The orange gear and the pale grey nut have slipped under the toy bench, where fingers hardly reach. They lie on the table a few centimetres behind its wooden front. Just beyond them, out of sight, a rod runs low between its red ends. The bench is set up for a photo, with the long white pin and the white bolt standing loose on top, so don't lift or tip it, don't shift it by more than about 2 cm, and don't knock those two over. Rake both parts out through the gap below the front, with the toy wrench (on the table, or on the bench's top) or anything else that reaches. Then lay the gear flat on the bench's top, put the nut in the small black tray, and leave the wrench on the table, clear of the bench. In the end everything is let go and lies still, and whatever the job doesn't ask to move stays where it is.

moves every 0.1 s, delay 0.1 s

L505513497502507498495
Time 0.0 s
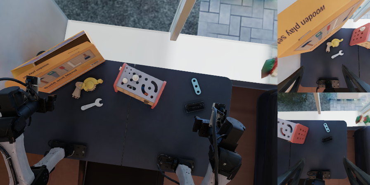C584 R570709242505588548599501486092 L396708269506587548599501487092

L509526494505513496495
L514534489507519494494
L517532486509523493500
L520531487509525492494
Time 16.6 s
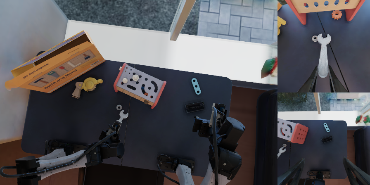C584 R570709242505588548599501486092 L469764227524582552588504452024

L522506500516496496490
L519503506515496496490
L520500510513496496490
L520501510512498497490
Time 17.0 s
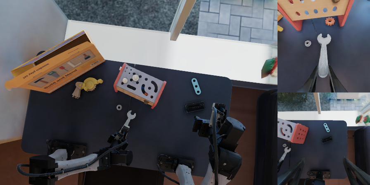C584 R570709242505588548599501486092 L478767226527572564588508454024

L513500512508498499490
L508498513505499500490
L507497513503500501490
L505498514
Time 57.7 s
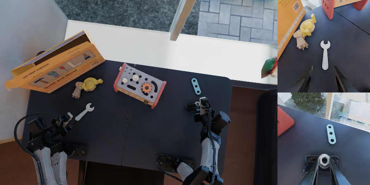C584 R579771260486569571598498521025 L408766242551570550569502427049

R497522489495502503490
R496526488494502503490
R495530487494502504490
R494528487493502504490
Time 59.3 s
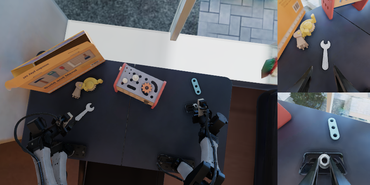C584 R579778257486571569598500519024 L408766242551570550569502427049

hold
hold
R499500500500500500519
R499500500500499500519
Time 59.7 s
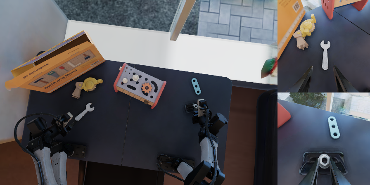C584 R579778257486571569598501519025 L408766242551570550569502427049

R499499500500499500515
R501493504
R502479505503499499500
R502466505503499499500
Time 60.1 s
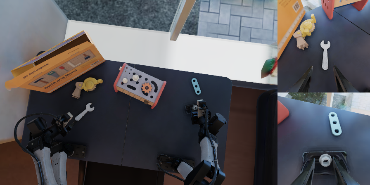C584 R578781255485574566598504518042 L408766242551570550569502427049

R505449506506499497500
R510438509509499495500
R511437505508499495500
R510438502508498496500
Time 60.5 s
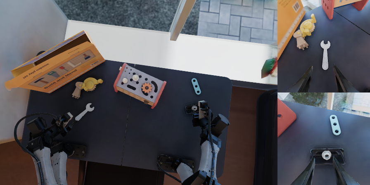C584 R577771252484576564598506517042 L408766242551570550569502427049

R508452505508498495500
R506466508509497495500
R503479508507497497500
R502483507506497498500
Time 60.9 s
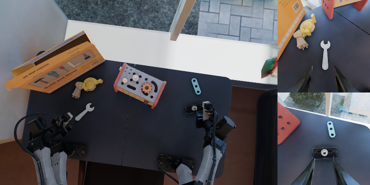C584 R579762252486574565599504516042 L408766242551570550569502427049

R502483507506497498500
R502483507506497498500
R502485506505498498500
R501489504504499498500
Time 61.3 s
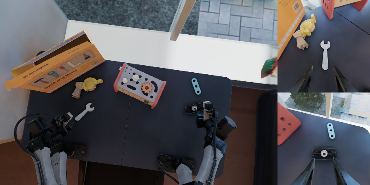C584 R579759253486573567598503518042 L408766242551570550569502427049

R501494502
R501498501
hold
hold
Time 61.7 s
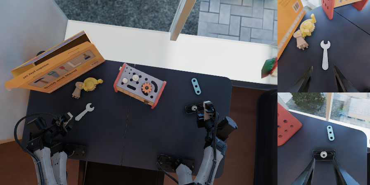C584 R579757253486571569598501519042 L408766242551570550569502427049

hold
hold
hold
hold
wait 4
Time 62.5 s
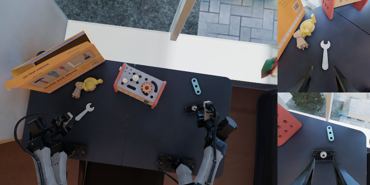C584 R579757253486571569598501519042 L408766242551570550569501427049

hold
hold
hold
hold
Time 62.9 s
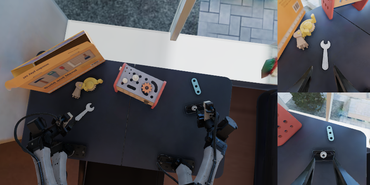C584 R579757253486571569598501519042 L408766242551570550569501427049

done
